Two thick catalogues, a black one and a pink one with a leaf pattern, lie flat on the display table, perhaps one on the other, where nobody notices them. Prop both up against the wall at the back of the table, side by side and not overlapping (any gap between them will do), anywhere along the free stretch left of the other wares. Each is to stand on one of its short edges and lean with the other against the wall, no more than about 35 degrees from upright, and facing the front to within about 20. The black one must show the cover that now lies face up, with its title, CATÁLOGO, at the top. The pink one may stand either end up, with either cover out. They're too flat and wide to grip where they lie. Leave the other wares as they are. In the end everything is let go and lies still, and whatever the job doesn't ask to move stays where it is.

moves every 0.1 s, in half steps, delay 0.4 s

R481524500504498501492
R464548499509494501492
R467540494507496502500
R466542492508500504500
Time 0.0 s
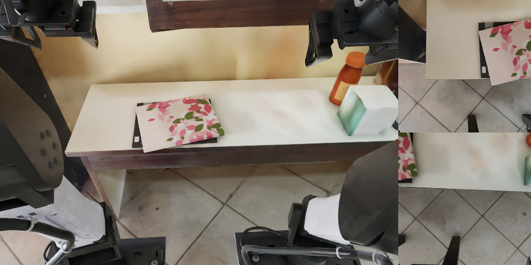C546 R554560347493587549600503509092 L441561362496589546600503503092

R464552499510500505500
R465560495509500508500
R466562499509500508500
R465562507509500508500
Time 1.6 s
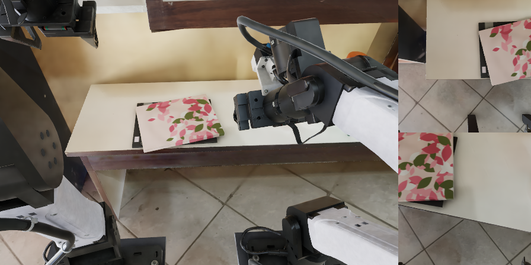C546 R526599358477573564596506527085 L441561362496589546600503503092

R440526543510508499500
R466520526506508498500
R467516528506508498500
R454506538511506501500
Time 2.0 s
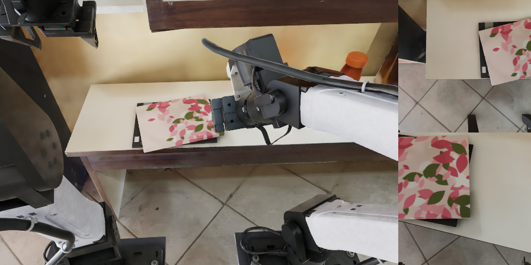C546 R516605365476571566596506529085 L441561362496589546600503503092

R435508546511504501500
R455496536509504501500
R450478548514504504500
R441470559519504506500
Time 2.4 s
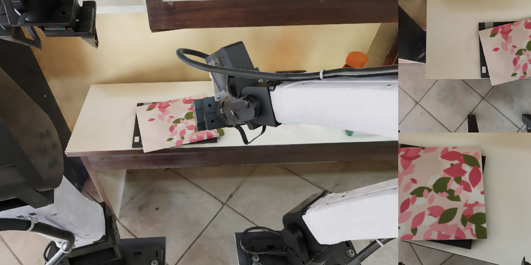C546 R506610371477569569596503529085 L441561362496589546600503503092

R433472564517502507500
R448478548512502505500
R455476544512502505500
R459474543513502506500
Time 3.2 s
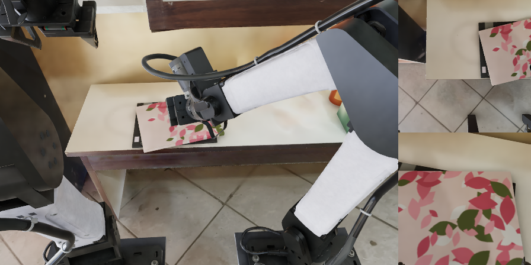C546 R492614382477565573596501530085 L441561362496589546600503503092

R471474528510500505500
R471474526510500505500
R471476526509500503500
R474476523509500503500
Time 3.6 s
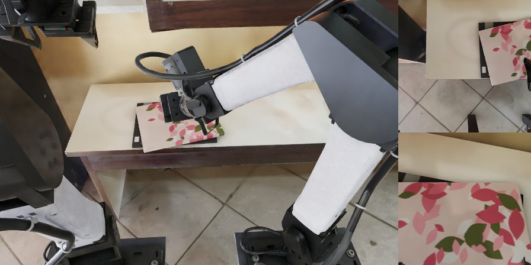C546 R489615385477563574596500529085 L441561362496589546600503503092

R479474519509500503500
R482474516508500504500
R482474516508500504500
R482474516508500504500
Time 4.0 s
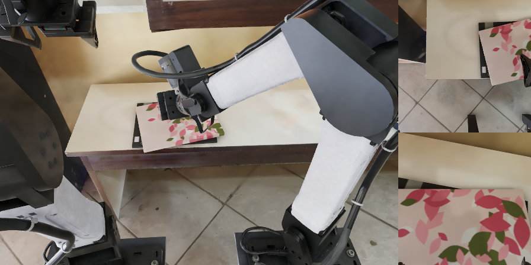C546 R487615387477562575596500529085 L441561362496589546600503503092

R484476516508500504500
R487480511507500502500
R494490506
R497496503
hold
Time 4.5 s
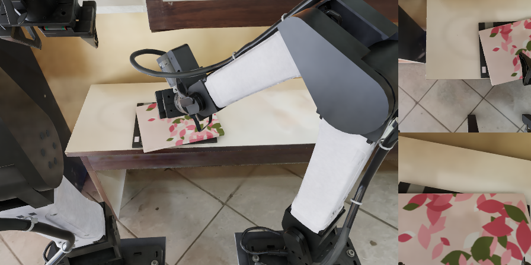C546 R486613388476561576596501529085 L441561362496589546600503503092

hold
hold
hold
hold
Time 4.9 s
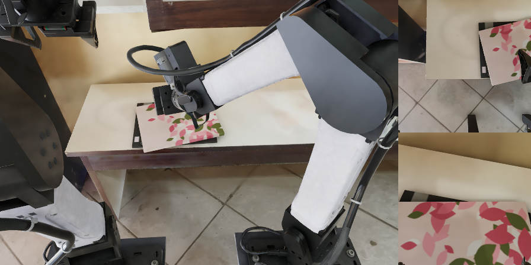C546 R485612389476559577596501529085 L441561362496589546600503503092

hold
R493512523498500501500
R486524549
R482538567496500499500
R486544572493500498500
R495532556494500500500
R493530557
R489530563494498502500
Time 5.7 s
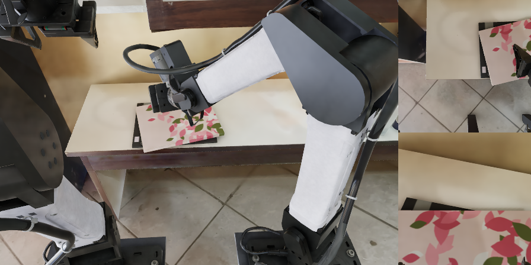C546 R481614395476559577595500530085 L441561362496589546600503503092

R493530555494500502500
R496538554492500501500
R495542556492498501500
R498548551494498500500
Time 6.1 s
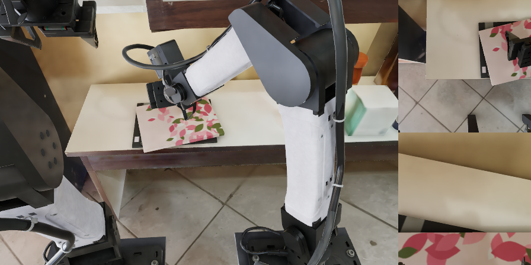C546 R479619404477560576596500529085 L441561362496589546600503503092

R504552537493498498500
R507546516494500500500
R509536508
R512528498
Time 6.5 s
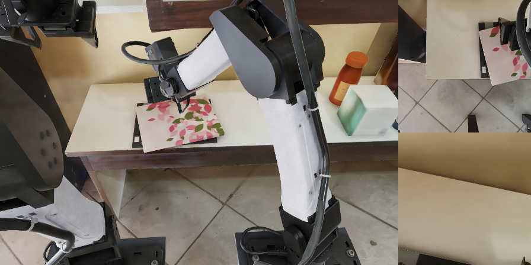C546 R475625415477561575596501529085 L441561362496589546600503503092

R517530488
R522540478494500500500
R525552467491500497500
R527556460489500497500
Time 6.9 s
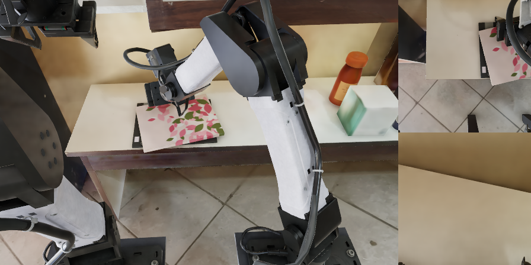C546 R474629417476561575595500530085 L441561362496589546600503503092

R526550458489500497500
R526544451491500497500
R529542442488502495500
R531542427485502494500
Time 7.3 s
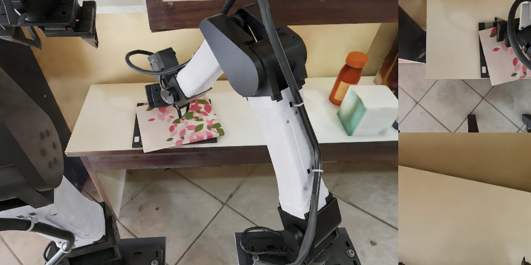C546 R475631416476560576595501530085 L441561362496589546600503503092

R528544419485502494500
R527544422485500494500
R526544424484500495500
R523532436484500495500
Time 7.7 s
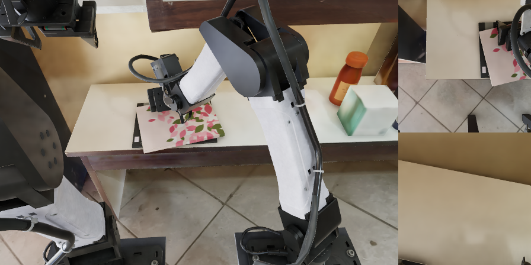C546 R477632413475558578596501529085 L441561362496589546600503503092

R522520444484500495500
R519494454484498495500
R517470463485498499500
R514454464487502511500
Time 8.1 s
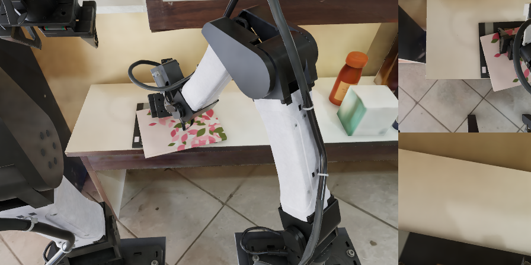C546 R478631407476557578596501529085 L441561362496589546600503503092

R506440467488504523500
R504440454485508537500
R505452437479512545500
R508472415473512545500
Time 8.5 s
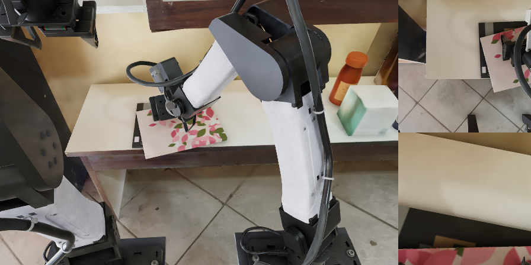C546 R480629402478565573596499529085 L441561362496589546600503503092

R510486400469510542500
R505494406473508534500
R504498404476506529500
R510504400478504522500
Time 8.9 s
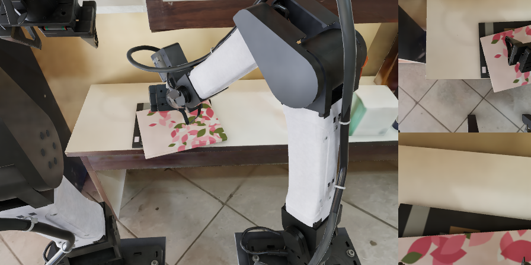C546 R480620396471564571596517524085 L441561362496589546600503503092

R516508394476502518500
R518510395479502513500
R521516396482500510500
R523522398484500507500
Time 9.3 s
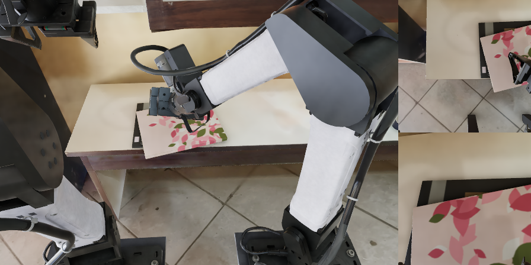C546 R480618382464567565593531519085 L441561362496589546600503503092

R532530399486498502500
R536534404489498497500
R541538407492498494500
R545544412495496491500
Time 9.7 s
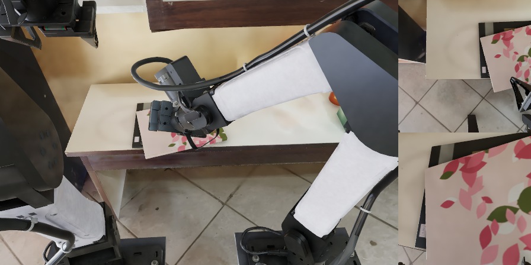C546 R481618367460569560591537519085 L441561362496589546600503503092

R551550416498496488500
R554552421501494485500
R552560426507492483500
R549566431513488483500
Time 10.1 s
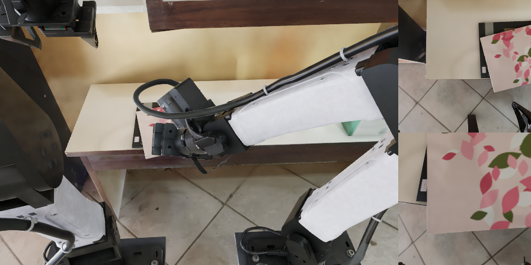C546 R484621354457571556590537522085 L441561362496589546600503503092

R545556450514492485500
R532548469517494488500
R514540485522494495500
R501542496520498498500
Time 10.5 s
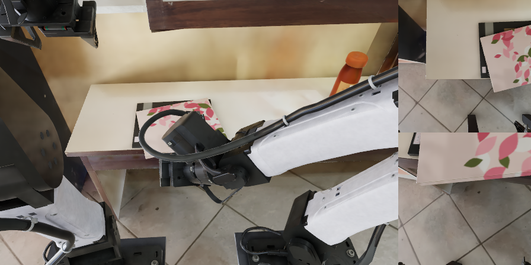C546 R488628340456572554590529534085 L441561362496589546600503503092

R501546504516502497500
R492536515512508505500
R487530519508512510500
R486528521503516516500
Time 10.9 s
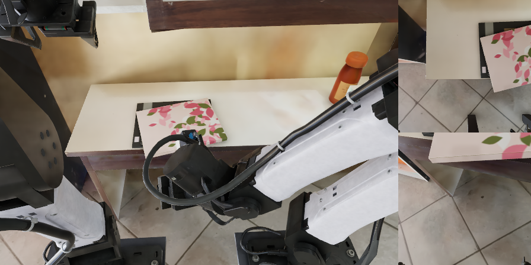C546 R485632336451564559587528542085 L441561362496589546600503503092

R477522526500520525500
R474516531496522533500
R474512536493526536500
R482512535490526539500
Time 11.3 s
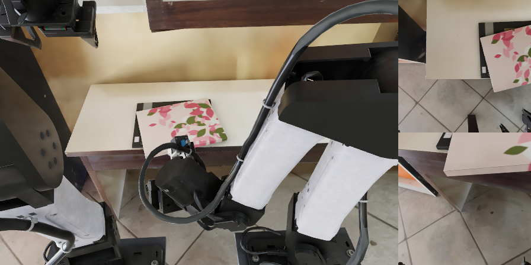C546 R478635340447554565585533541085 L441561362496589546600503503092

R487510538488528540500
R497512537484530541500
R501510535482530542500
R507508534480532542500
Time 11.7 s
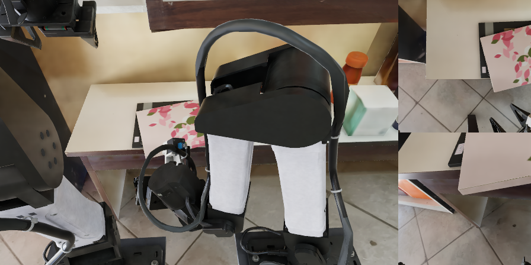C546 R469635344442541570578551535085 L441561362496589546600503503092

R512508532478532543500
R516504529478532543500
R519504527476532543500
R523502526474534542500
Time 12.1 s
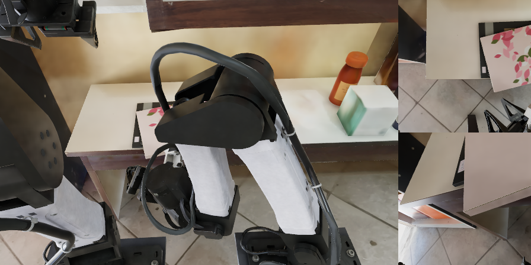C546 R466635348442533574569568524085 L441561362496589546600503503092

R525500525474534542500
R533500525471538539500
R539498523469540535500
R547486522471542535500
